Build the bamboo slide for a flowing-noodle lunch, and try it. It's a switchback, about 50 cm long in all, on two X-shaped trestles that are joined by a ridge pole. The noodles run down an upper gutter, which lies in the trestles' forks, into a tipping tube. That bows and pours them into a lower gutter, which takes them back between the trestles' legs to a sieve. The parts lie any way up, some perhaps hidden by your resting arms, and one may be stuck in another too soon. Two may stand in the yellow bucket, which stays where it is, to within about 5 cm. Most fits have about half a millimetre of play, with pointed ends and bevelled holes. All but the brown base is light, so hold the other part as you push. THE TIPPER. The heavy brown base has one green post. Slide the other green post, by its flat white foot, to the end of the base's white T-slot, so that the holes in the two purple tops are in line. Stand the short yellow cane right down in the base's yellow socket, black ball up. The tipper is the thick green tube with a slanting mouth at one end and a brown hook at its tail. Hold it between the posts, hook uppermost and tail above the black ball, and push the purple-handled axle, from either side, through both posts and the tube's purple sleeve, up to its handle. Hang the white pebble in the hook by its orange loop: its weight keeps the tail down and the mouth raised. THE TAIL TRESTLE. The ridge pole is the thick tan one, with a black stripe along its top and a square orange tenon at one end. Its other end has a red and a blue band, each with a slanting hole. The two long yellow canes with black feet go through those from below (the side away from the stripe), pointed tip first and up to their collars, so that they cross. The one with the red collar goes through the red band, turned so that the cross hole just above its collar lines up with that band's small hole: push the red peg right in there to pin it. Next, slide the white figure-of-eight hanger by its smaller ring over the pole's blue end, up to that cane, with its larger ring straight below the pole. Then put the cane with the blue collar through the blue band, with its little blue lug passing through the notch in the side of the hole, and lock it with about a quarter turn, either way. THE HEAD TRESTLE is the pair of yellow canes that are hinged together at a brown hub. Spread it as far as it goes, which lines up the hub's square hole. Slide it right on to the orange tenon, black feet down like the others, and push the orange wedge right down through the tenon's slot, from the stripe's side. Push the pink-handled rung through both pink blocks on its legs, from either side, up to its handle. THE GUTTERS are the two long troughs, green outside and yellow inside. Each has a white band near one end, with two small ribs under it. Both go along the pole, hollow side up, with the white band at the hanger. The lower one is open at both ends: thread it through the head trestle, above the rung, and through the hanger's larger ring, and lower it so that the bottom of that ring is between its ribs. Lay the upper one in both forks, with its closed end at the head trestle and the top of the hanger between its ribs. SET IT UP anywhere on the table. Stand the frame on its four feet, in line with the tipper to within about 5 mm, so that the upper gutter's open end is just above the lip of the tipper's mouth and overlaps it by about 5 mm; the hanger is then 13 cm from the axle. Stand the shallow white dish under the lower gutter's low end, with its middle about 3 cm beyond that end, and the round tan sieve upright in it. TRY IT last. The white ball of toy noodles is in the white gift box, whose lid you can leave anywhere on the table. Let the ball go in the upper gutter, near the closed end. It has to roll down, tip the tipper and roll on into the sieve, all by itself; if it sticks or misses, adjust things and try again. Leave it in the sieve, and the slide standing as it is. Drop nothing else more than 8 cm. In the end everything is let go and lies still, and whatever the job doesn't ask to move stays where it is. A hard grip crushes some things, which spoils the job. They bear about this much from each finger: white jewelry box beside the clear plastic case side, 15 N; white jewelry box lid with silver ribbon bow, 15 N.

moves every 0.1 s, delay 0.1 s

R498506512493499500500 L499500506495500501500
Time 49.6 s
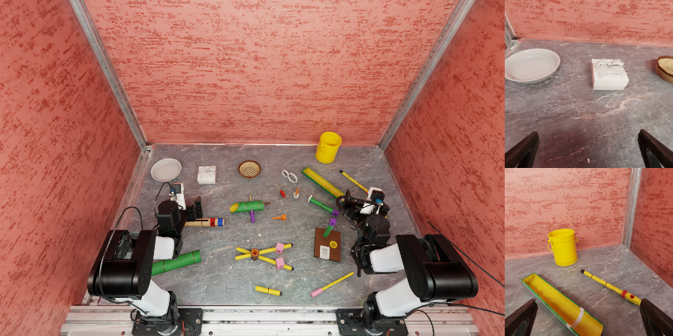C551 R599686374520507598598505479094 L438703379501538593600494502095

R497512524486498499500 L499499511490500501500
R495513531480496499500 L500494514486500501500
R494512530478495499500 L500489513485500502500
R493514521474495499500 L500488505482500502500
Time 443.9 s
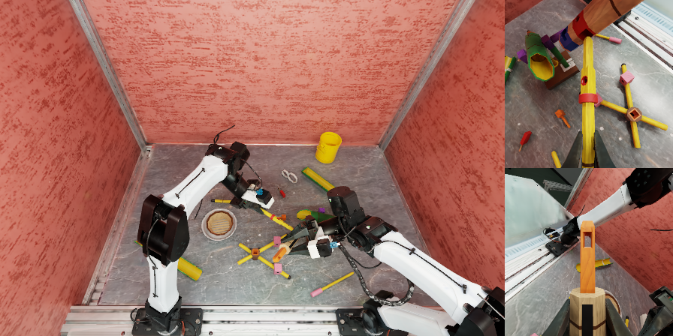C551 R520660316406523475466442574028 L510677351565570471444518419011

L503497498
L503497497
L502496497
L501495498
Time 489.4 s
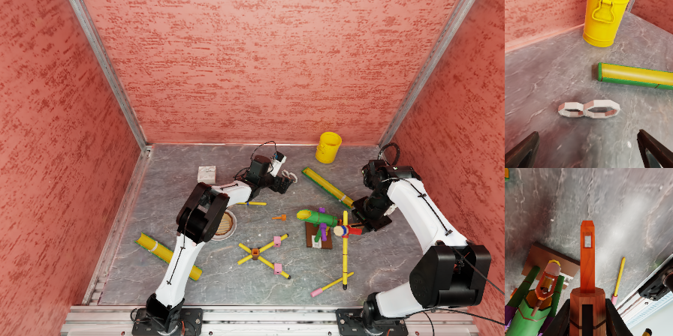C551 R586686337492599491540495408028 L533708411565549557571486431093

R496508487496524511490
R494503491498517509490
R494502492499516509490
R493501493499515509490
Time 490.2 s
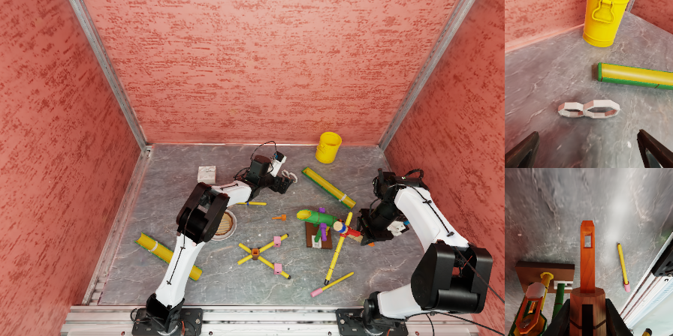C551 R587692332479597487510488401028 L533708411565549557571486431093

R494500492499512507490
R494501492498513507490
R493499494499510506490
R493497496501506505490
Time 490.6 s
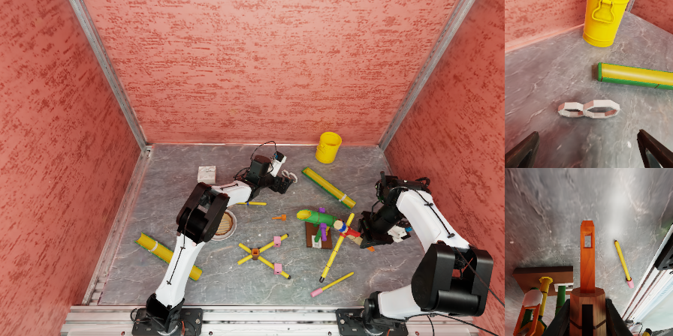C551 R587693330475596486500485401028 L533709411565549557571486431093

R493494498502504505490
R494494499502502505490
R494495498502502504490
R494495498502502504490
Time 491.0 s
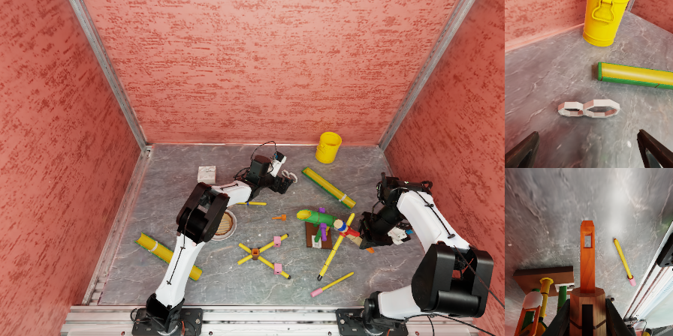C551 R586693330473595487497485401028 L532709411565550557571485431093

R495495498501501503490
R496497498
R498499498
R499499498
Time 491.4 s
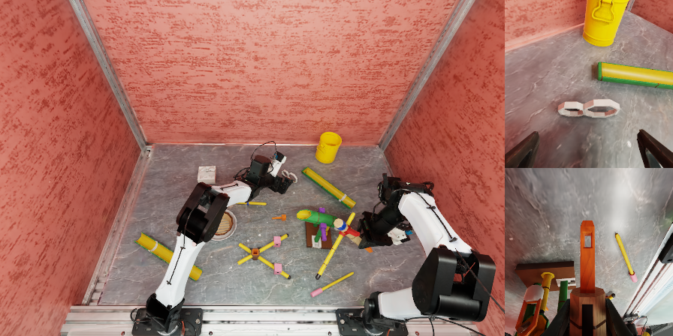C551 R585692330471595489496487401028 L532709411565550557571485431093

hold
hold
hold
hold
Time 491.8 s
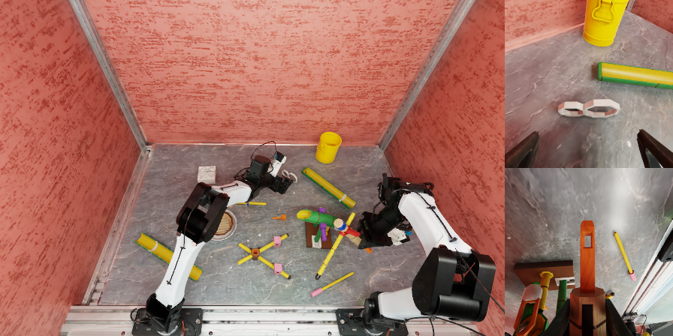C551 R585692330470595488496487401028 L532709411565550557571485431093

hold
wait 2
L506507506
L511511510
L514515512
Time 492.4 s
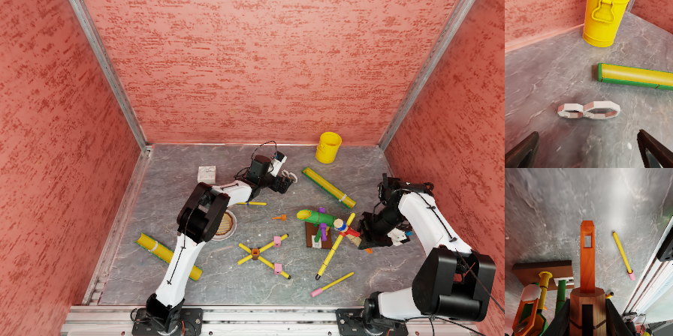C551 R585692329470595488496486401028 L534709412566549557571486431093

L509513506
L506511505
L505507506
L505505509
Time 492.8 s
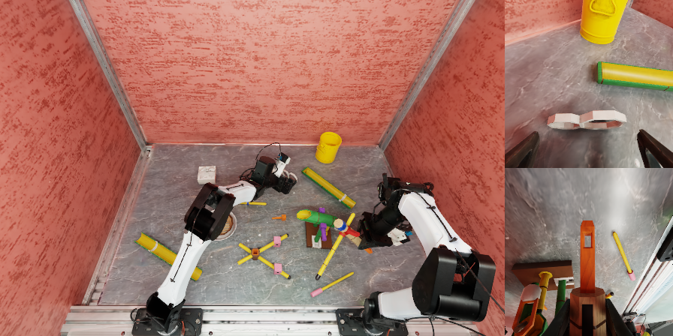C551 R585692329470595488496486401028 L538714414566550556570485430093

L505506507
L504508506
L503508505499497500500
L503508506
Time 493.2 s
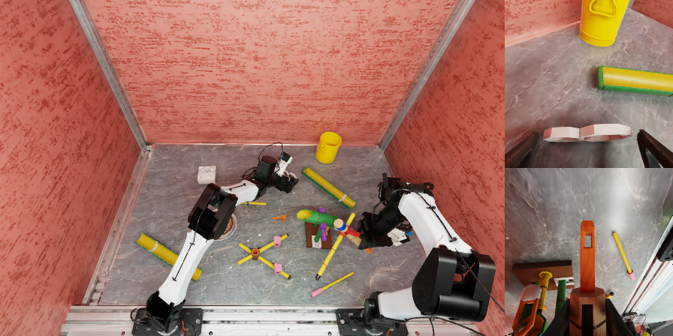C551 R585692329470595488496486401028 L540715416567549556570486430093

L502507506
L501504505
L498502503
L497501503500498501494
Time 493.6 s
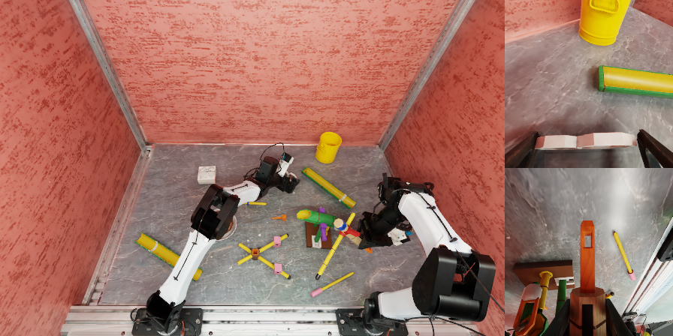C551 R585692329470595488496486401028 L542717417567549556570485430093

L497501503500498501494
L497500503
L497501502
L498501502
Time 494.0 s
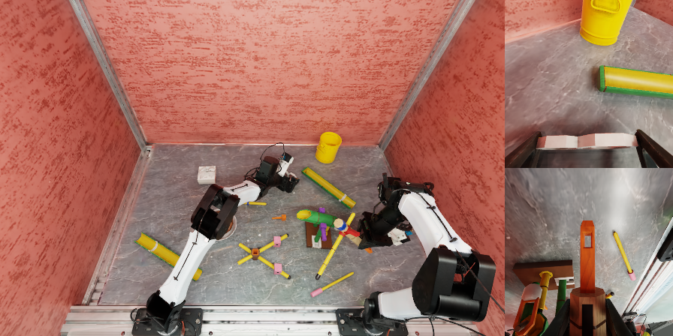C551 R585692329470595488496486401028 L541717417566549557571485431088

L498501501
L499501501500499500493
L499501500500500500493
hold
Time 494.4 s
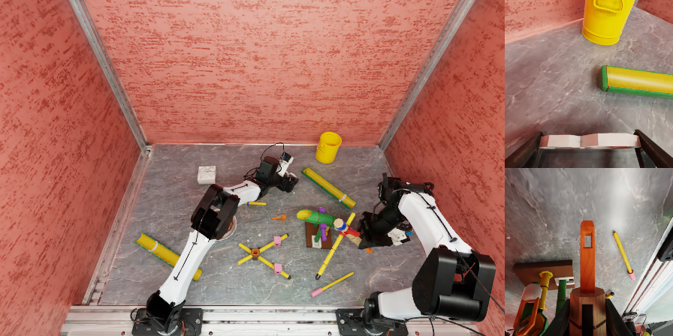C551 R585692329470595488496486401028 L541717417565550557571486431084

hold
hold
hold
L500500500500500500460
L500500500500500500460
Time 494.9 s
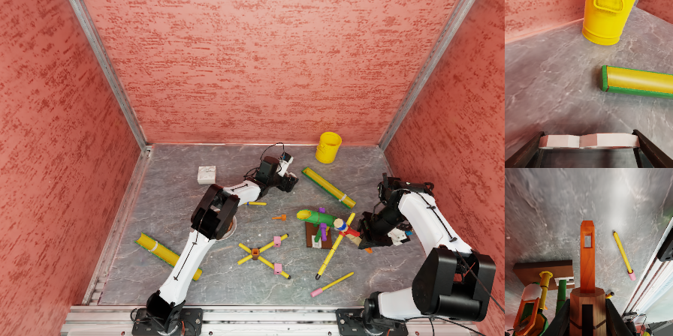C551 R585692329470595488496486401028 L541717417565550557571486431082

L500500500500500499460
L500500500500500500460
L500500500500500500460
hold
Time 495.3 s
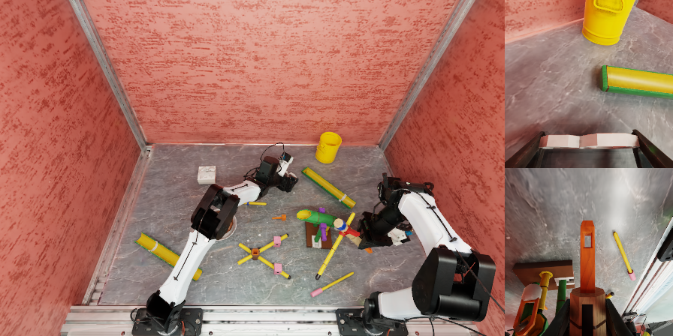C551 R585692329470595488496486401028 L541717417565550557571486431081

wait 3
R512507503499498495490 L501488498
R524513506497496490490 L502475497501501501490
R534518508496494485490 L505465494504502503490
R539519510496492482490 L508456490506503505490
R541518509497491482490 L513448485510505507490
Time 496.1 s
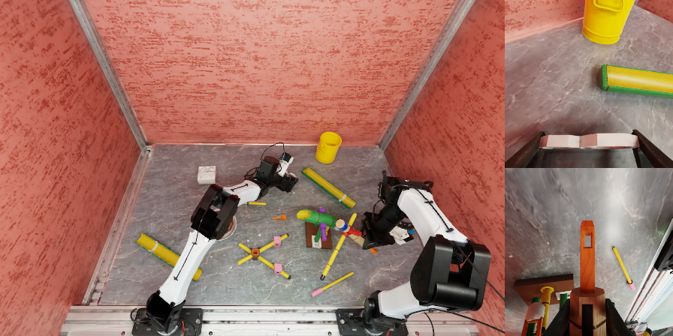C551 R590696330478596482496481402028 L541717417565551557571486431081

R542516509497490482490 L517441482514507507490
R539513508497490483490 L517440483516507507490
R535510508497490485490 L514446484516507507490
R531507509498491486490 L510454484515506508490
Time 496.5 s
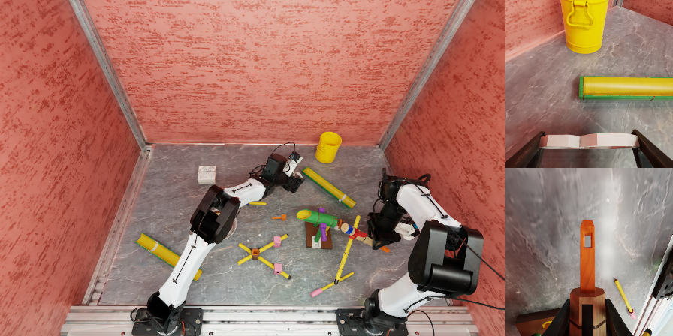C551 R601701332495597476499476403028 L547708412565550557567497426081

R530505510499491487490 L507460483515505509490
R529500513500491488490 L507460480515505510490
R528495517501490488490 L509455477517506510490
R522485523504489490490 L510449475518507510490
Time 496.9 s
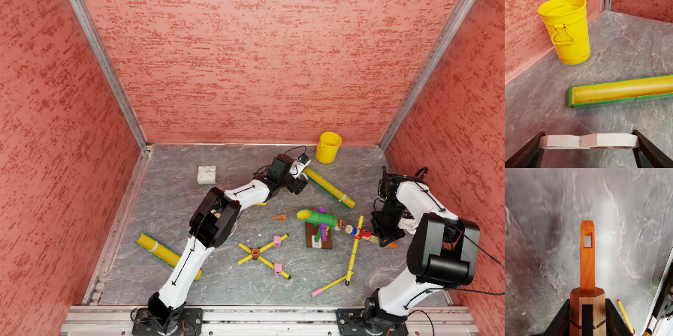C551 R609702336506597475503475403028 L550702407564550558562512422081

R516478527507488492490 L510447474519508510490
R509470528509488495490 L508447475519507510490
R504467526509488496490 L506450476518507510490
R501472519507490497490 L503458480515505509490
